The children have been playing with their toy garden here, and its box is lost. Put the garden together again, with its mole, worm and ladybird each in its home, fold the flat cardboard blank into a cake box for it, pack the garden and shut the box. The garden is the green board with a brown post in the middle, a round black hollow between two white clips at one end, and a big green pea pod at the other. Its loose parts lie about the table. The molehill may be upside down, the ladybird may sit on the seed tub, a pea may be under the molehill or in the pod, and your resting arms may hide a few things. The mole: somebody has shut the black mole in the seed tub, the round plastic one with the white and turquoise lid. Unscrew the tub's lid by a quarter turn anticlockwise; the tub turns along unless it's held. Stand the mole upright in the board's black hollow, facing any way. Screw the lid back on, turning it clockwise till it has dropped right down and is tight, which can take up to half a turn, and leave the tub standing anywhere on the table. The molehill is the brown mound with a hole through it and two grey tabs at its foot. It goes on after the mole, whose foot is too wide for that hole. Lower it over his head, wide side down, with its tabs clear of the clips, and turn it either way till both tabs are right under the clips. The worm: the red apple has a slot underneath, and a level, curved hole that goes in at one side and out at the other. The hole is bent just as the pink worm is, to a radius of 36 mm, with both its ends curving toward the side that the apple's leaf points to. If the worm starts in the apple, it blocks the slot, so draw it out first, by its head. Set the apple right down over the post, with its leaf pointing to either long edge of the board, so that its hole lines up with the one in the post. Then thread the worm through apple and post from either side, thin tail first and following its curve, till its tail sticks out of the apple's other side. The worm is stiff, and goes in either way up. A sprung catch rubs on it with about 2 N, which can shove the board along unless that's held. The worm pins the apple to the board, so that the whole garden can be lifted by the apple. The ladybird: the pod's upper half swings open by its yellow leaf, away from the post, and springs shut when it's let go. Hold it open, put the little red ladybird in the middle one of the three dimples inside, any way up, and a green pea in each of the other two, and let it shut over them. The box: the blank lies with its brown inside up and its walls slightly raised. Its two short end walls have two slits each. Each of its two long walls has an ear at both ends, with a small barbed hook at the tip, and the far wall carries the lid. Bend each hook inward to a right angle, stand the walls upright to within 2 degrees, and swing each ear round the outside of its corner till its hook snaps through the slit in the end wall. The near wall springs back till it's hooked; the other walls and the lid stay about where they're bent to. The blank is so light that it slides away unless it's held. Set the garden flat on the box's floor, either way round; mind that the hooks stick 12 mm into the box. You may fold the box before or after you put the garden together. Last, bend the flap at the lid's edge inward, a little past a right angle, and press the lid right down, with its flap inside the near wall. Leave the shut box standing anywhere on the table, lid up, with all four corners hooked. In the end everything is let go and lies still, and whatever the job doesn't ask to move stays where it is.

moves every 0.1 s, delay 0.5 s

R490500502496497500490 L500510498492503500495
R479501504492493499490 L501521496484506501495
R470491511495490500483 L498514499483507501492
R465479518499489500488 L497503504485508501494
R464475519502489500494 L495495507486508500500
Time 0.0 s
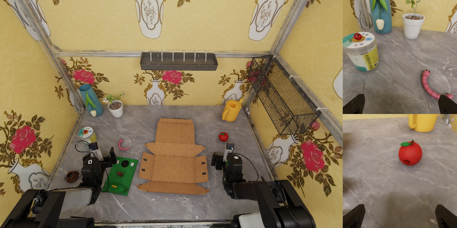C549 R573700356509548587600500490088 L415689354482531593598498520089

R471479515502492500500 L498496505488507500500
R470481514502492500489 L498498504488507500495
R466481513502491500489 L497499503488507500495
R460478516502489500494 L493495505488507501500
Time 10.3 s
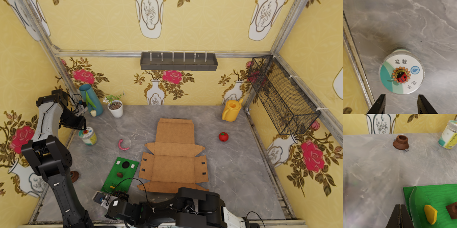C549 R430697300420541544540482590000 L383679379503598520598501479038

R508510502501502497500
R508509502501502497500
R508509503501502497500
R507508503500502497500
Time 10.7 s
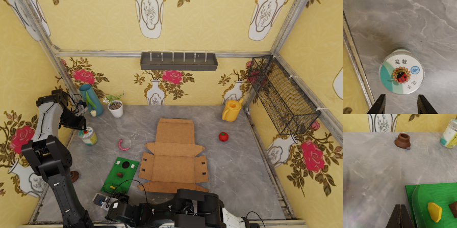C549 R430699300420541544539481590000 L383679379503598520598501479038

R505505502
R503503501
R503503501
R502502500
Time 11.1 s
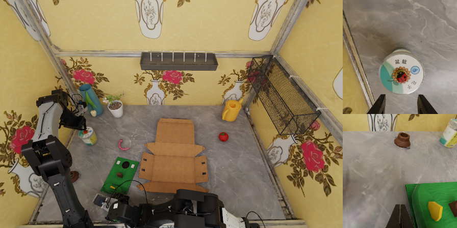C549 R431700300421542544540480590000 L383679379503598520598501479038

hold
hold
hold
hold
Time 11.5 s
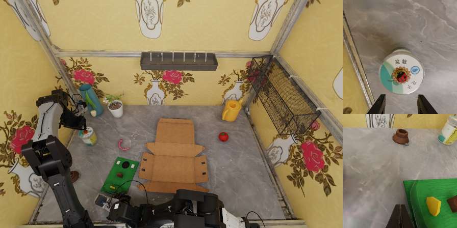C549 R432701300422543545541479589000 L383679379503598520598501479038

hold
hold
hold
hold
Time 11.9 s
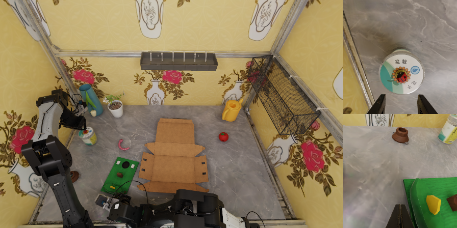C549 R432701300422543545540479589000 L383679379503598520598501479038

R501488500500500499500
R503478500500500497500
R499466505497497502500
R493450510494493509500
R489451520491491513500
R490460528490492513500
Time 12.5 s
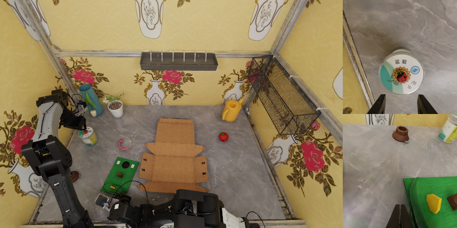C549 R432702300423544545540479589000 L383679379503598520598501479038

R491471525491492512500
R490476517493492511500
R488478510494492511500
R488479509496493511500
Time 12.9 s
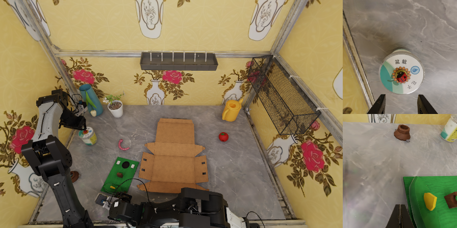C549 R433696302421546541537482591000 L383679379503598520598501479037

R488480508496494511500
R489483510497496510500
R490486510497496509500
R490488508498496508500
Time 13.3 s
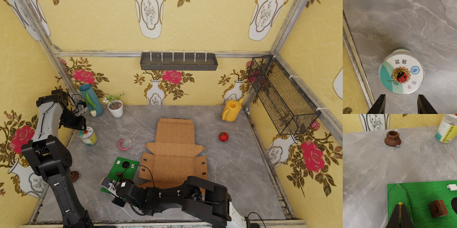C549 R434696311419547535535491593000 L383679379503598520598501479037

R491490508499497506500
R492490508499498505500
R491489506500499505500
R491489505500499505500
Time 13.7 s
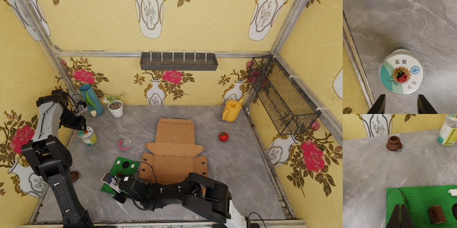C549 R433694314416544531533497594000 L383679379503598520598501479037

R491490504500499505500
R492490504500499505500
R492489504500499505500
R492488504500499505500
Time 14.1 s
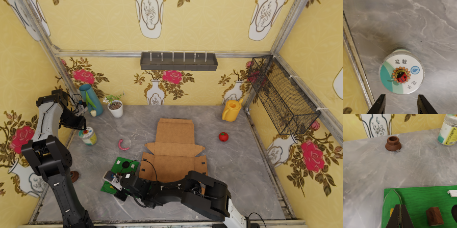C549 R433695315415544530532498595000 L383679379503598520598501479037

R493489503500499505500
R495492502500499503500
R498497500
hold
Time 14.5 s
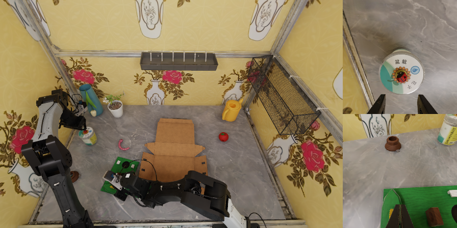C549 R433695315415543529532499595000 L383679379503598520598501479037

hold
hold
hold
R499503502501501501500
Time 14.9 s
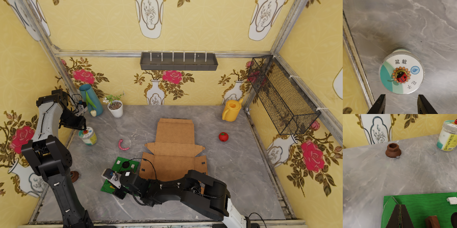C549 R431692316413540529531500595000 L383679379503598520598501479037

R498505504
R498510504
R499513503
R499512502
R500510502
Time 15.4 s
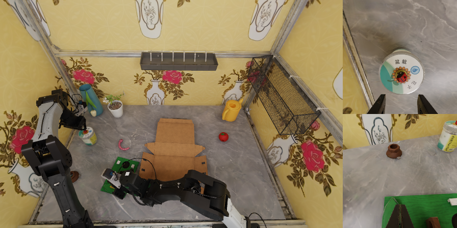C549 R431692316413540528531500595000 L383679379503598520598501479037

R501508501
R502507501500501500500
R502506499
R502506497500502499500
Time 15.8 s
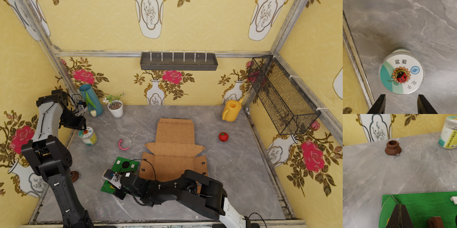C549 R431697317413540529531500595000 L383679379503598520598501479037

R502504494501502498500
R501504491502501498500
R502502491503502497500
R501501488504502497500
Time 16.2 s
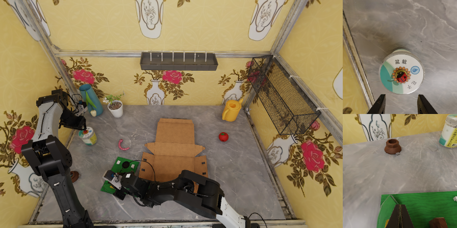C549 R430698317412539529531500595000 L383679379503598520598501479037

R500499486505501497500
R500498484506501497500
R499498482507501496500
R499497481508500496500
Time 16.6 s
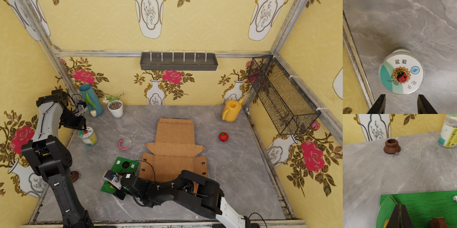C549 R430698317413539530532500595000 L383679379503598520598501479037

R499498481508500496500
R499498482509500497500
R499500482509500497500
R499501482509500497500
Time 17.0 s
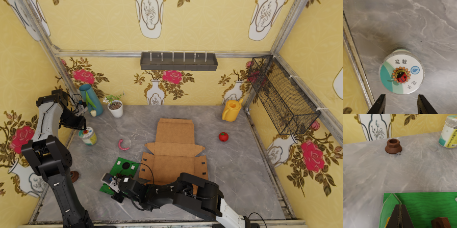C549 R429698314414538533534496594000 L383679379503598520598501479037

R500503486507500497500
R501506488506501497500
R501508490506501497500
R501510490506501496500
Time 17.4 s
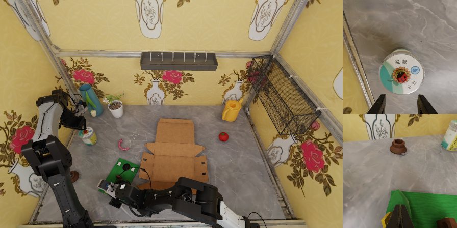C549 R428698309414538535533490594000 L383679379503598520598501479037

R501511489505500496500
R501513489505500495500
R502513491504500495500
R503514492503500495500
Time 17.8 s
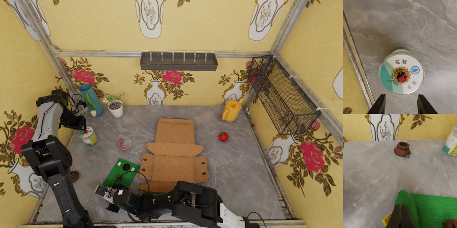C549 R427697306414536536533486593000 L383679379503598520598501479037

R503514492502500495500
R503514494502500495500
R504514494502500495500
R504514495502500494500
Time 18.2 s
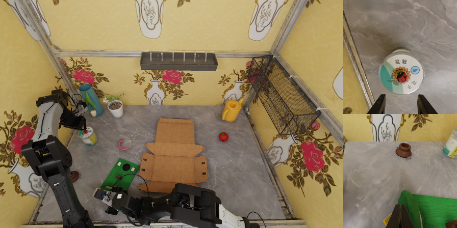C549 R426697304414534537533483593000 L383679379503598520598501479037

R504514496502500494500
R505514496502500494500
R505514496502500494500
R505513497501500494500
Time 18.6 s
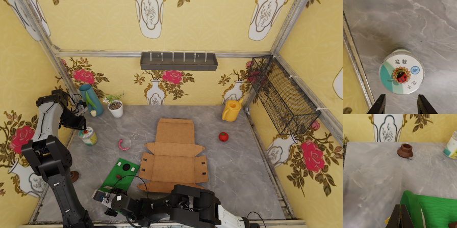C549 R426697303413534537533483593000 L383679379503598520598501479037

R505513498501501495500
R505512500500501495500
R505511501500501496500
R504510501500501496500
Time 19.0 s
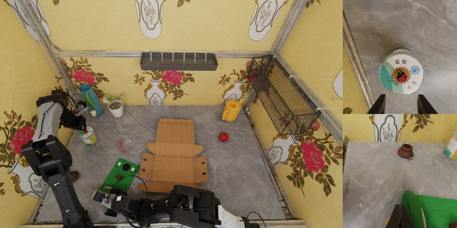C549 R426697302414534537533482593000 L383679379503598520598501479037

R504510501499501497500
R504510502499501497500
R504509502499500497500
R504509501499500497500
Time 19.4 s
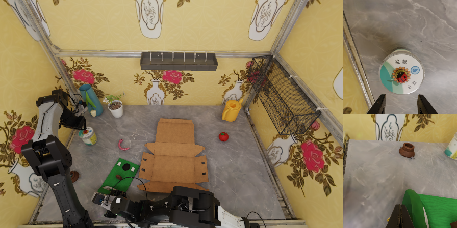C549 R426698301414534537532480593000 L383679379503598520598501479037

R503509500499500497500
R503509499499500497500
R503508499
R503507500
R503507500
R503507500
R503506500
R502506500
R502506500
R502506500
R502506500
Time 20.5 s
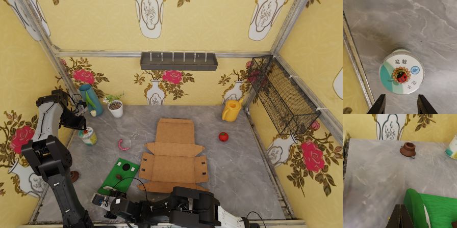C549 R426698300414535537532480593000 L383679379503598520598501479037

R502505500
R502505501
R502505501
R502505501
R502505501
R502505501
R501503501 L504501495500508501500
R501501500500500499500 L509501490501515501500
R501495504499507505500 L518503477499522501495
R501489508497514510500 L524498469499525501495
R499493502497514510500 L527491466501527501500
R496494497498511510500 L528490466502528501500
R493485498500508510500 L531495466501529500500
R493485499501505508500 L531500465500529500500
R493486500502503506500 L530502465499529499500
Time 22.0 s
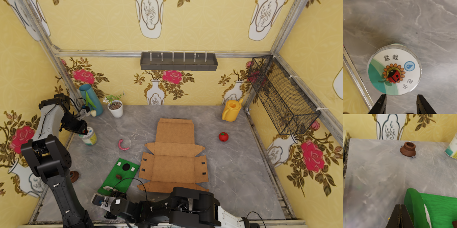C549 R426700300415536539534481592000 L386684373507599513594498465033

R492488498502502505500 L530503464499529499500
R492489497502502505500 L530502464499529499500
R491490496502501505500 L530503462499529499500
R491489496502500504500 L530504462499528499495
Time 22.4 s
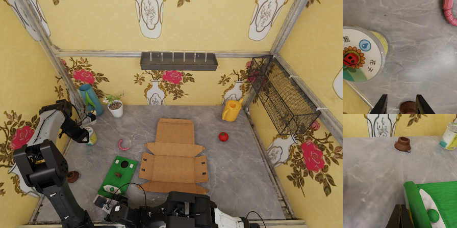C549 R427702300418533546543484589000 L394684361510599509582497442033

R492489497501500504500 L529505461499528499495
R492488497501499504500 L529506462498528499500
R492488497501499504500 L528507461498528499500
R492488497501499504500 L527508461497527499500
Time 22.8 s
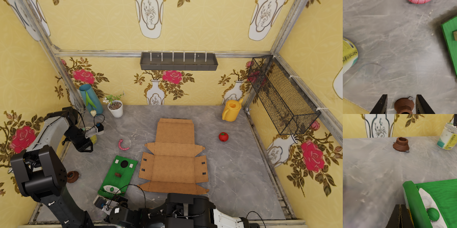C549 R427702299419532548545483587000 L402687350512599503563494423033

R492488497501499504500 L527509459497527500500
R492489497501499504500 L518505470498520500500
R493490497501498504500 L518506469498520500500
R494491497500498503500 L518507467497520501500
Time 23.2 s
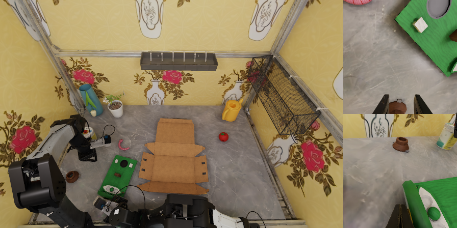C549 R427703299419532549546483587000 L411689339513599496540491409029

R495491497500498503500 L516507468497517501500
R495491498500498503500 L517507467497519501500
R496492498500499503500 L515508469497518501500
R497492498 L515509468497517501500
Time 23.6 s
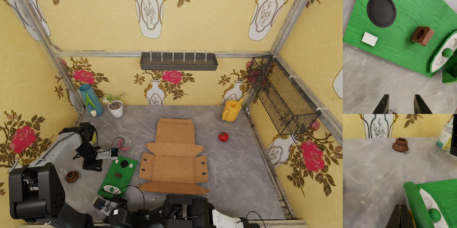C549 R426702299419531550546483587000 L419692330513599491519489402029

R497493499 L513508471497516501500
R497493499 L509507476498513501500
R498493499 L507506479498511501500
R498494499 L506505481498509501500
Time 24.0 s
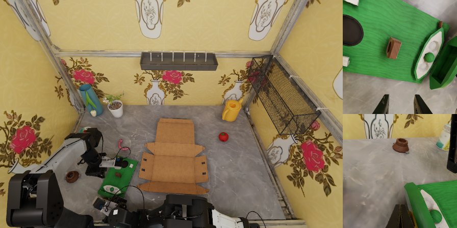C549 R426702299419531550546483587000 L425695322511598486501486401029

R498495499 L504504482498508501500
R499496499 L503503483498507501500
R499497499 L503503483498507501500
R499497499 L503503484497506501500
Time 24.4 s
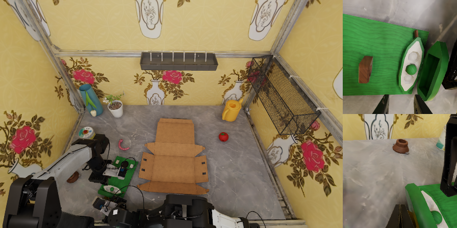C549 R426702299419530550547483587000 L430698316509598483487485402029

R499497499 L502502484497505501500
R499497499 L500502485497504501500
R499497499 L499501486497503501500
R499497499 L499500488498503501500
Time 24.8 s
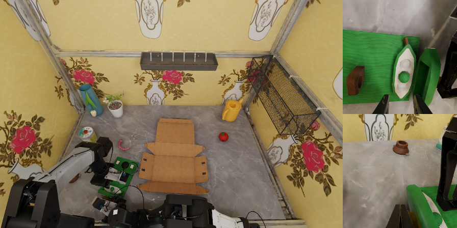C549 R425701299418530550547483587000 L432699313508598482480484403029

R500497500 L499499489498502501500
R500497500 L498499489498502501500
R500497500 L498500489498502501500
R500497500 L498500490498502501500
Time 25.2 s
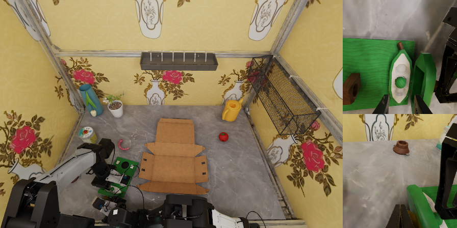C549 R425701299418530549546483587000 L433700312508598481477483404029

R500497500 L498500492
R500497500 L499499494
R500497500 L499499496
R500497501 L499500496
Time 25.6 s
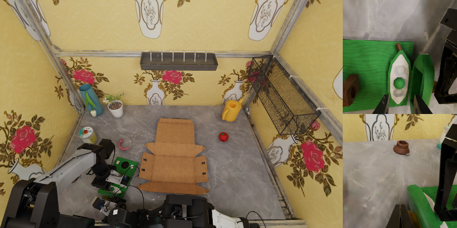C549 R425701299418530549546483587000 L433700311508598481477483404029

R500497501 L499500496
R500497501 L499500496
R500497501 L499500497
R500497501 L499500496
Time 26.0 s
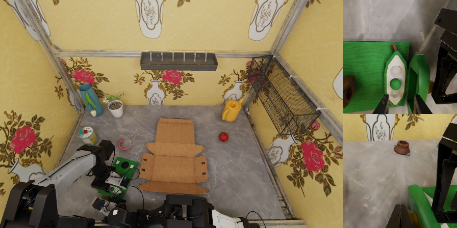C549 R425701298418530549546483587000 L433700310507598481475483405029

R500497501 L499500497
R500497501 L499500497
R500498501 L499500497
R500498501 L499500498
R500498501 L500500498
R500498501
R500498501
R500498501 L500500500499498500495
R500498502 L500501501500496500495
R500498501 L501501503500494500500
R500498501 L502501505501492500500
R500498501 L502505508502493500500
R500498501 L502509511503495499500
